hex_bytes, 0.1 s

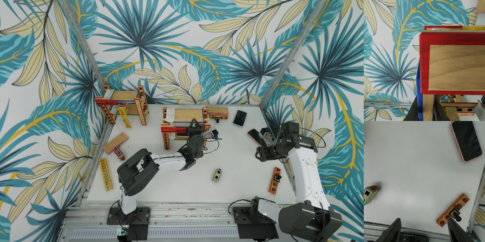R 413 699 350, -6 95 30, 98 0 18, 64. L 74 644 508, -3 -2 100, 1 100 2, 16. Camera 896, 1 78 62, 100 -2 0

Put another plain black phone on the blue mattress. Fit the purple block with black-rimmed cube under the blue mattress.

8008008008008008004E07FE803806800800800FFF
